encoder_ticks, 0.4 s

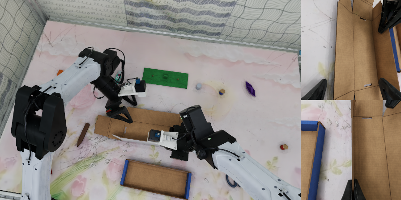R joints 33 104 58 -23 -29 -51, 270 -24 41, -1 58 -81, 100 0 -1, 3. L joints -12 137 107 -75 43 73, 370 107 45, -36 -64 -68, -89 0 46, 87. Camera 150 12 767, 35 4 -94, 15 -99 1
2427,3234,2712,1787,1718,1465,3,1915,3604,3267,1190,2532,2884,87

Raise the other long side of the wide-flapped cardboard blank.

2423,3252,2734,1764,1705,1465,0,1909,3550,3158,1257,2535,2867,87
